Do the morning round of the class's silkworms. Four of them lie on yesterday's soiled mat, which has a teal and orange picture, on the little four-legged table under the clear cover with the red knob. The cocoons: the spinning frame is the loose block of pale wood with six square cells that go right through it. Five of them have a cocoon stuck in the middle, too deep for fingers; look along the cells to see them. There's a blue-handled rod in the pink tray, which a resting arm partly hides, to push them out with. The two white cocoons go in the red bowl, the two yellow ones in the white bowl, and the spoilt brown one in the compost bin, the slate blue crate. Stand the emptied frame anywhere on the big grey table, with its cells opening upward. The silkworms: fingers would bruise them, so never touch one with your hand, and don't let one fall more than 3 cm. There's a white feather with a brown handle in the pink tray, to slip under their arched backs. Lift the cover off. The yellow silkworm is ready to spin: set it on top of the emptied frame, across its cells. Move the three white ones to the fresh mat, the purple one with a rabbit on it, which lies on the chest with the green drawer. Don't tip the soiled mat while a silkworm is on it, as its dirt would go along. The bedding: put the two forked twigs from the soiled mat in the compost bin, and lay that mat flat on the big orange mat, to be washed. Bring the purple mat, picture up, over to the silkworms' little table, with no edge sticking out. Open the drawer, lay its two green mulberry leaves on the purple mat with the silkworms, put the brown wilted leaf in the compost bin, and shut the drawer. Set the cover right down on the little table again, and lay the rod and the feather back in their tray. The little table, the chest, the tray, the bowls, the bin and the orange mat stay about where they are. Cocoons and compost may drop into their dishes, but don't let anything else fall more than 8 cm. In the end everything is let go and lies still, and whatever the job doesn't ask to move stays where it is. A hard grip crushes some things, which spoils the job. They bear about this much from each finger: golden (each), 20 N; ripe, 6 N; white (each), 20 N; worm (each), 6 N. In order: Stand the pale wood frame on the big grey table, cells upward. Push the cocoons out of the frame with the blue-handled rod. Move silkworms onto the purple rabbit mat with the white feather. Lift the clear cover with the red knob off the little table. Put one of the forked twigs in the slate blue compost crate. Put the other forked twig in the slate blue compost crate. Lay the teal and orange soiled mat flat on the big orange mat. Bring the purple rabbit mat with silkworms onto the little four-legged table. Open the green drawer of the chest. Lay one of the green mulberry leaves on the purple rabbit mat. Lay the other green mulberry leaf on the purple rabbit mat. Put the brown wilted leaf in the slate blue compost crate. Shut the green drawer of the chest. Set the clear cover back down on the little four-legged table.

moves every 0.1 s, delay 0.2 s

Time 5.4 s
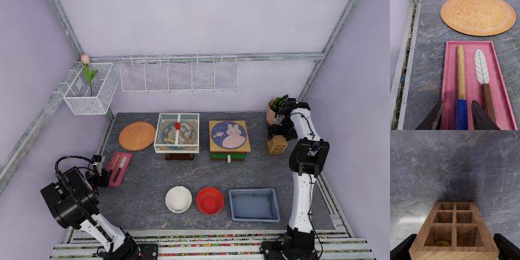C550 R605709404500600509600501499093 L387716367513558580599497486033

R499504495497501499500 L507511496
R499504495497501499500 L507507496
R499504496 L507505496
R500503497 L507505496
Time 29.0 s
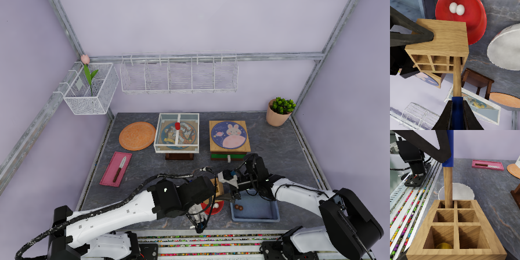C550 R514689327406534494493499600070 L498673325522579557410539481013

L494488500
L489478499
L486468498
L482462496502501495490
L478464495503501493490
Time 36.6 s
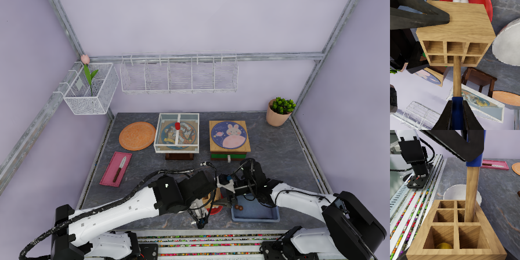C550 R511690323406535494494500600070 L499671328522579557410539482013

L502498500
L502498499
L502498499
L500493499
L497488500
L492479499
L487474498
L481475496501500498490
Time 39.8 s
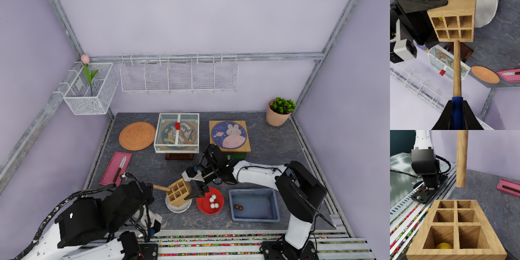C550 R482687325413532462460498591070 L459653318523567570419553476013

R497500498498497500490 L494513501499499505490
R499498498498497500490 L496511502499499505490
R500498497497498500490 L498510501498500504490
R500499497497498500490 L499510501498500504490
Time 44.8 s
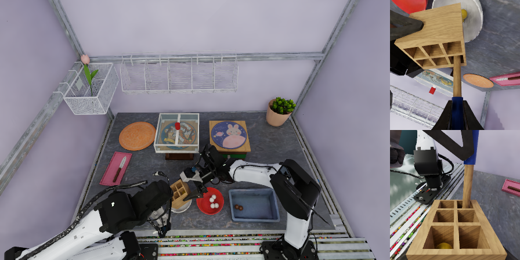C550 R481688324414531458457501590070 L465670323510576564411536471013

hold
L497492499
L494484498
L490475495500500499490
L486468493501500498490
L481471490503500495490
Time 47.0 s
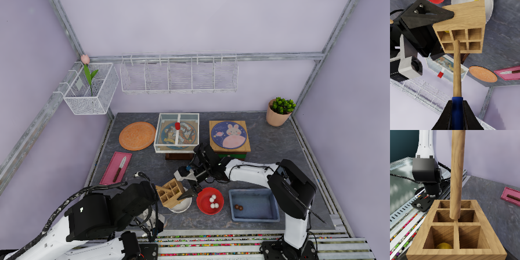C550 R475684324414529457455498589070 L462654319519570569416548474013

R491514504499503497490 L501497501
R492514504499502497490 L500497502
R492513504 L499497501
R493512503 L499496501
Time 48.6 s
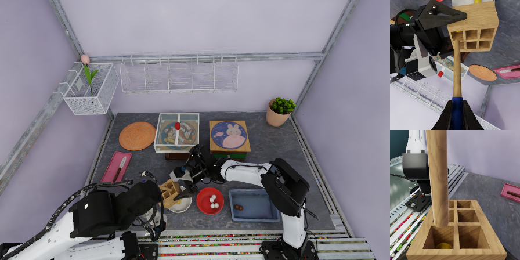C550 R472687325415531459456500590070 L462653319517570569416546473013

L504504501499501502490
L505504501499501502490
L507505502499501503490
L506505502498501504490
L506505503498501504490
L506505503498501503490
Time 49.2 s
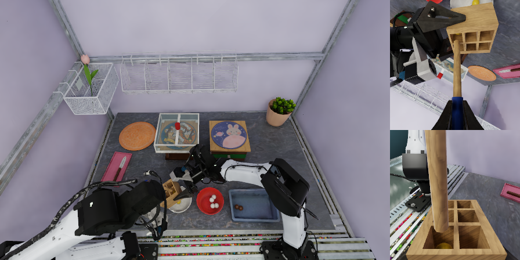C550 R472687325415531459456500590070 L464655320514572568414543472013

L507505502499501503490
L507504502499501503490
L506505502
L505505503500501501490
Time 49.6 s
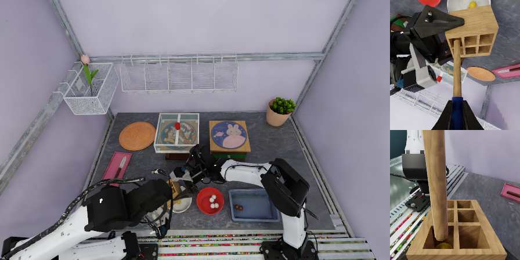C550 R472687325415531459456500590070 L466656320511574566412538471013

L504504502
L505507502
L505510502
L504512502
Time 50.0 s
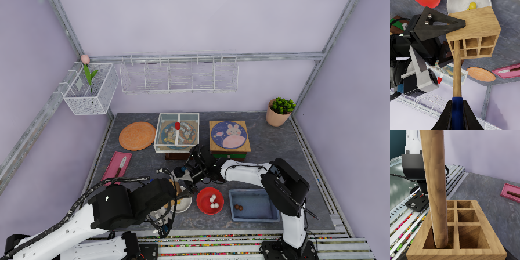C550 R472687325415531459456500590070 L467657321511574566412538471013

L504512502
L505512502
L504511502
L504511501
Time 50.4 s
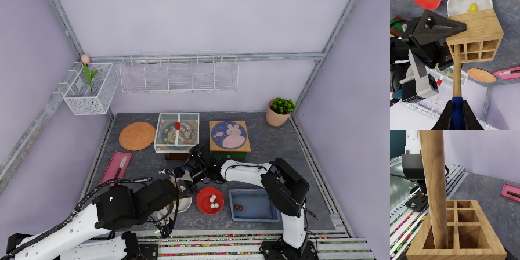C550 R472687325415531459456500590070 L468660321510574566412538471013

L504512502
L504512502
L504513502
L504513502
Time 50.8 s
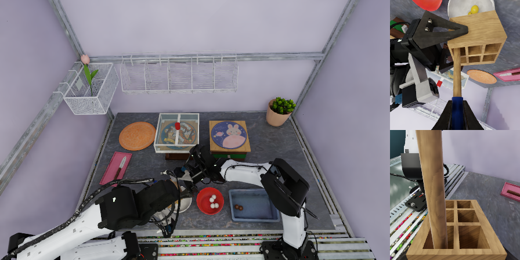C550 R472688325415532459457501590070 L469662322511574566412538471013

L503512501
L503508501
L502505501
L501505500
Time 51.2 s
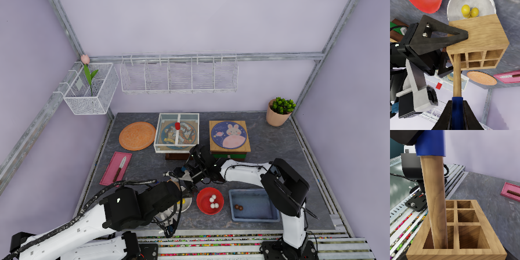C550 R472688325415532459457501590070 L470664322511574566412538471013

L501505500
L500505500
L500504500
L500502500
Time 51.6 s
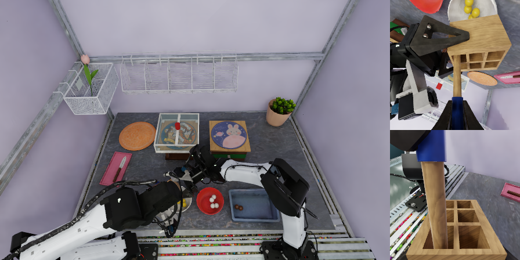C550 R472687325415531458456500590070 L470665322511574566412538472013

hold
hold
hold
hold
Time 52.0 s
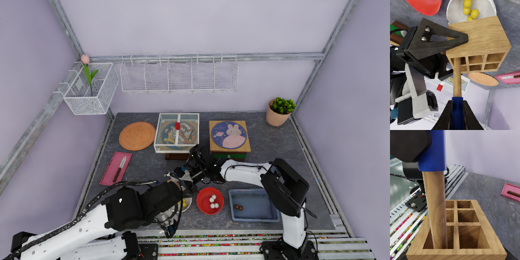C550 R472687325415531458456500590070 L470665322511574566411537473013

L497493498
L494485497
L489475494
L486467493501500498490
L480469490503499494490
L476473488504499490490
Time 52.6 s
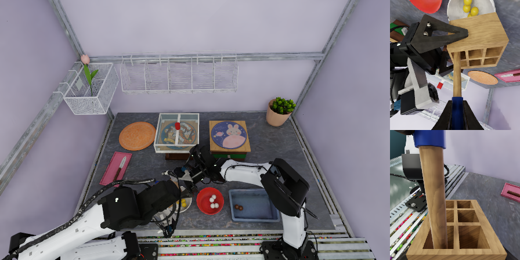C550 R472687325415531458456500590070 L469660322512574566412538473013

L474478491504497488490
L475481495503495487490
L478485500500493488490
L482489503498493490490
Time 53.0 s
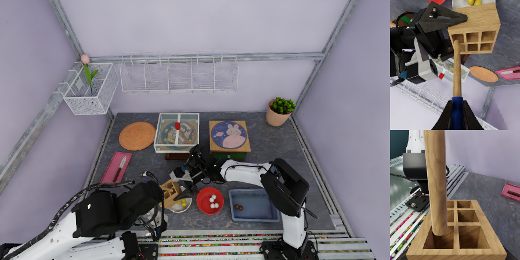C550 R472688325415531458456501590070 L461653319519569570418550473013

L487489504498495489490
L492487503500497488490
L496487503500499487490
L498488503500499488490
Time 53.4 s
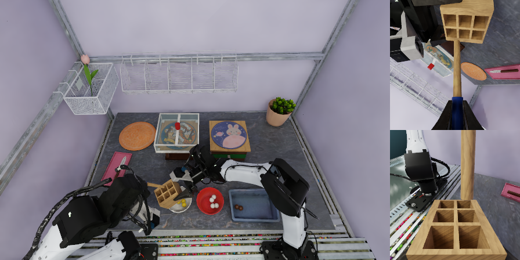C550 R472688325415531458456501590070 L452652321514570570427555460013

L498491505500498486490
L499493507499498485490
L498497510498495482490
L499503513496494481490
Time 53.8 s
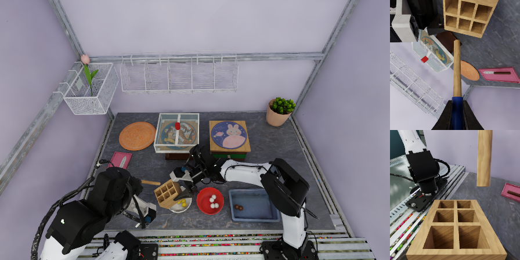C550 R472688325415531458456501590070 L447652323513570570438561451013

L500507515496493479490
L499508517495492478490
L496507519496491477490
L494506519497491477490
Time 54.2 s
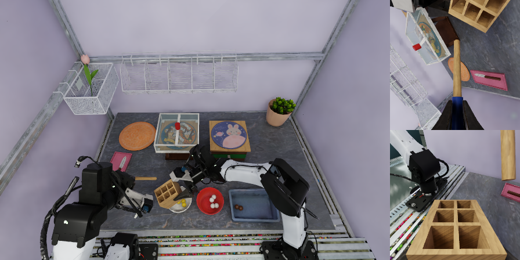C550 R472688325415531458456501590070 L441655327514572568458567438013

L491505518499490476490
L490503517500489475490
L487501516501488475490
L486500516502488474490
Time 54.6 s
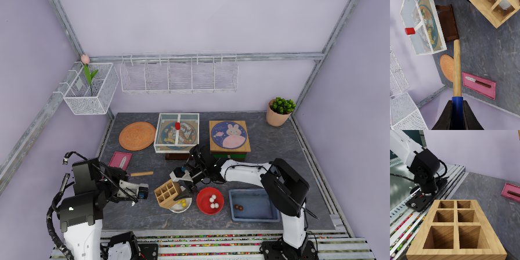C550 R472688325415531458456501590070 L434658332516572568484570430013

R495499506500505501490 L483500514504487474490
R491499511500509501490 L482499513505487474490
R483498521501517501490 L482501514505487475490
R477495530501523501490 L482502516505487475490
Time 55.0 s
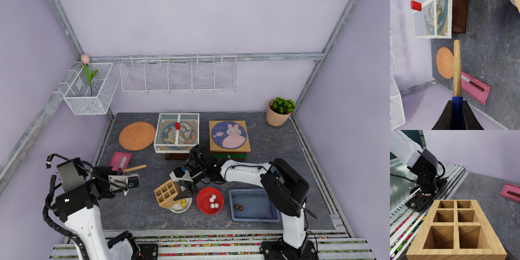C550 R472688325414531460458501591070 L425661336518568571512571430013

R472494537501527502490 L482509519504486474490
R471494541501530502490 L481513520503485474490
R471497543500531502490 L481518523502485475490
R471501545500531501490 L480520525501484476490
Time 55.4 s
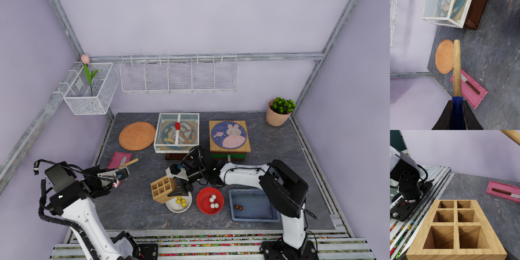C550 R465686331407531478477500597070 L417666340520563575539565435013

R478503538500525501490 L487512520502488482490
R477499540501525502490 L485512520502488483490
R476493542502527503490 L483513522503486482490
R478491536502522504490 L486512519502489484490
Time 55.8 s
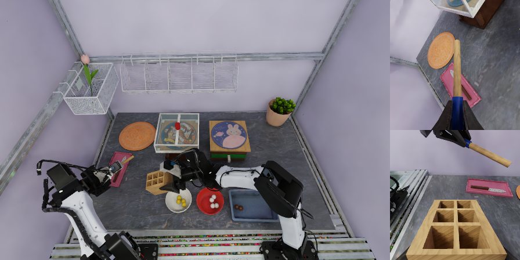C550 R459689339406533499499502600070 L411675345521561576560554440013

R478493536502523504490 L484517519501488482490
R479496538502524504490 L481516522502486482490
R481497534502520504490 L485512518502489485490
R483501532503519504490 L484515519501488483490
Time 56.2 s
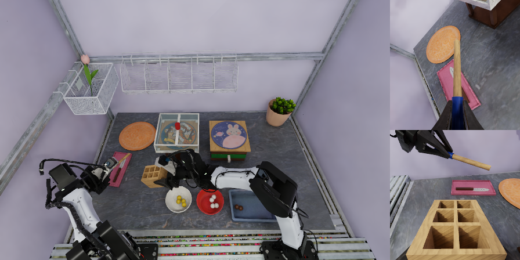C550 R453688346407533516517501598070 L405682350520560578574542448013

R485504532503519504490 L481515522501486483490
R486501528503516504490 L485513519501489485490
R487506525503514504490 L484518519501487483490
R488509524503512505490 L481518521501486483490
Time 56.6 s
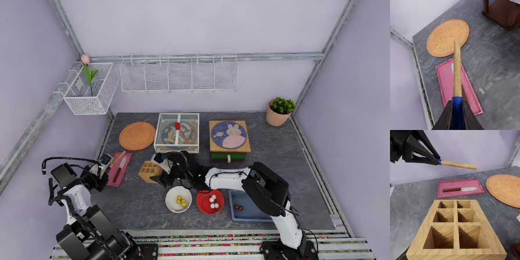C550 R449692352410534529531500595070 L400690355519559578586528457013

R489506522503510505490 L484514518501488486490
R490511521503510505490 L482518519500487484490
R490512520503509505490 L480518521500486484490
R489505518504508506490 L483515518500488486490
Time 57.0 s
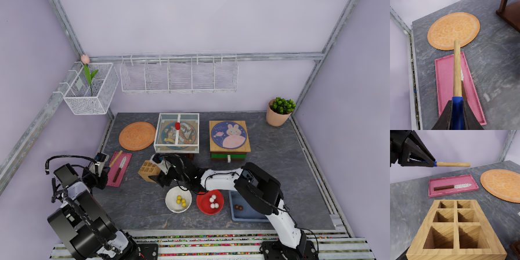C550 R448698355413535534537501593070 L396697359518558579594515468013

R489508518504508506490 L483518517500489488490
R489509518504508506490 L483516518502490491490
R489504517504507507490 L486513516502492493490
R492503515504507506490 L490515512502494496490
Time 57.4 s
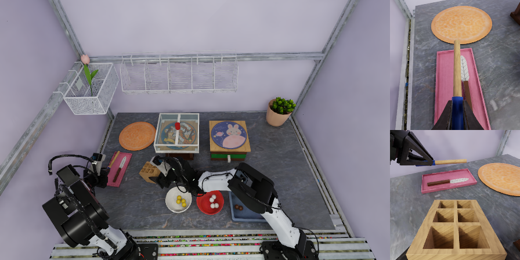C550 R446704357414535537540500592070 L392706363517558580598500478013

R493500513504506506490 L493512509503497499490
R493498512504505506490 L496515507503498499490
R494499512504505505490 L498515505
R495501511503505505490 L499512504
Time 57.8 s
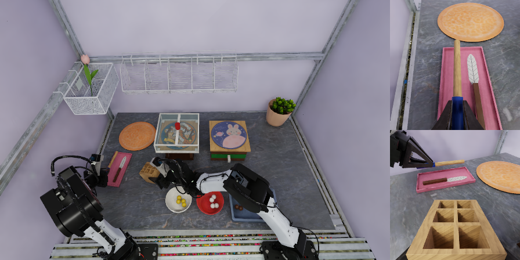C550 R446707358414534539542500591070 L389712364516557581598497483013

R495502510503505504490 L498509505
R496504510503505503490 L499509504
R496505510502504503490 L500510503
R496505509502504503490 L501509503
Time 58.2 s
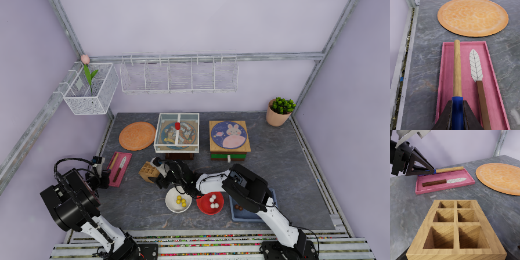C550 R445707358414532540542500591070 L389716365515557581599497483013

R497504509502504502490 L501509503
R497505509501504502490 L500509503
R497505509501504502490 L501507503
R497505509501504502490 L501504503
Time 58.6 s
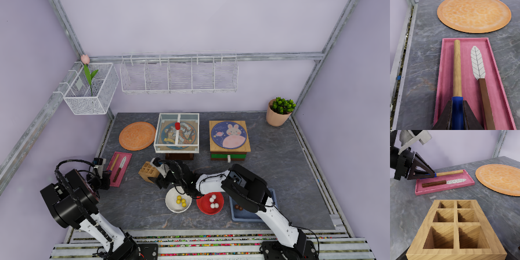C550 R445707358414531540542500591070 L389718365515556581599497484013

R498504508501504501490 L501501502
R500504505501503500490 L502501502
R501504504 L502502502
R502504502 L502502502
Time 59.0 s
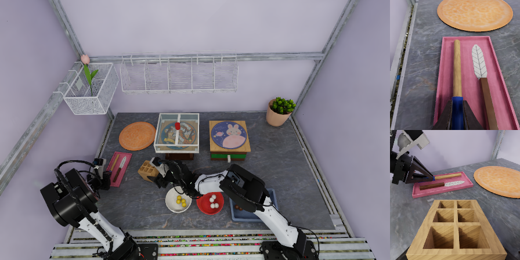C550 R444707360414528542544499590070 L389719365515556581599498484013

R502503502 L502502502
R502503501 L502502501
R502503501
R501503501
